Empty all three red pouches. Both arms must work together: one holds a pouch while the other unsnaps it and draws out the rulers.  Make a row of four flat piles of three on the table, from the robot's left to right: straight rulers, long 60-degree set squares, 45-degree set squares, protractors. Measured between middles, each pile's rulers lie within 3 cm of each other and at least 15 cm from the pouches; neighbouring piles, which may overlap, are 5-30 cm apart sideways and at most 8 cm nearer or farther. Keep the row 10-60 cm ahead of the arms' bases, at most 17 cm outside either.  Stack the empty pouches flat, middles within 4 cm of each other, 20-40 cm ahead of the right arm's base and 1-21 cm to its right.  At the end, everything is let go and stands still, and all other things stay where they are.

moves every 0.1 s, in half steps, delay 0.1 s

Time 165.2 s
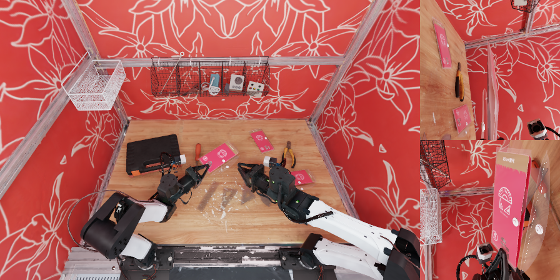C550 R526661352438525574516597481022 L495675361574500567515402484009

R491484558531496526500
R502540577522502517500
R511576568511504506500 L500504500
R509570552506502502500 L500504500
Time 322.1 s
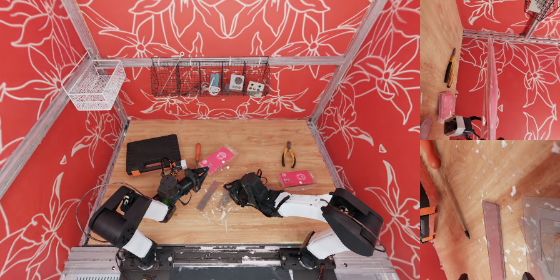C550 R522699350441557557541582460040 L495679360576501564495400507009

R548358546540524540500
R507392558531516528500
R482446561515510514500
R472464557510508507500
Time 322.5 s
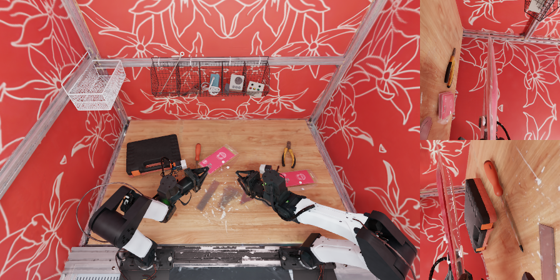C550 R525683356439539569525592470040 L495679360576501564495400507009

R484466541510506507500
R496468525510506507500
R504472515510506507500
R506474512508506506500
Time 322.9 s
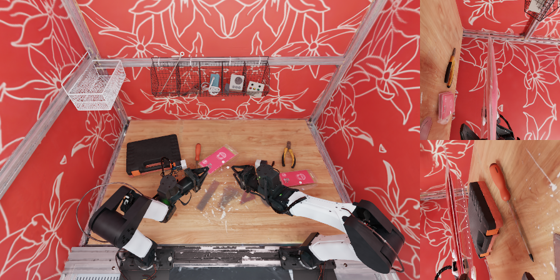C550 R523682360439539569525592470040 L495679360576501564495400507009

R506474512508504506500
R504476511508504506500
R504476511508504506500
R501478508508502506500
R501484506505502504500
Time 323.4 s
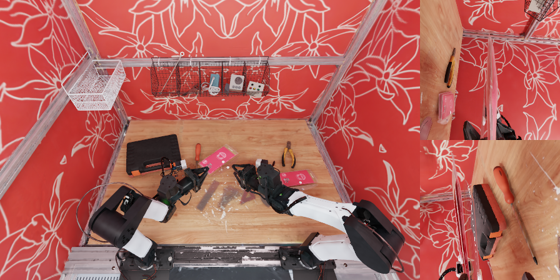C550 R523681361439536571523593472040 L495679360576501564495400507009

R500490503
R500494500
hold
hold
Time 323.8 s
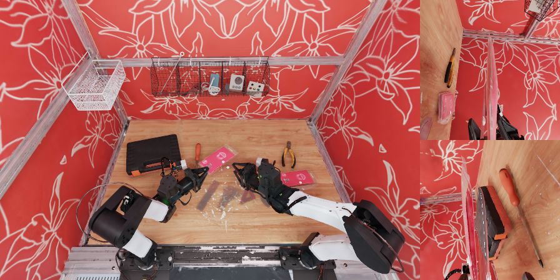C550 R523679361440534572521594473040 L495679360576501564495400507009

hold
hold
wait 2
R490502510500500500495
R480502523500500500495
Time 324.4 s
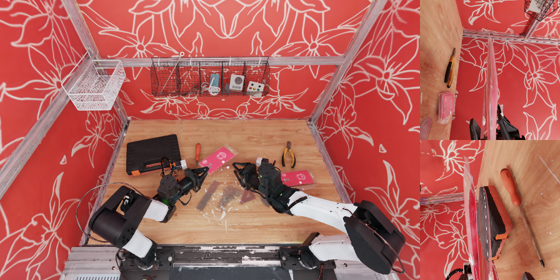C550 R523679361439534572521594474038 L495679360576501564495400507009

R477506528500500500490
R478518526497500498490
R486520515497500498490
R492516507497500498490
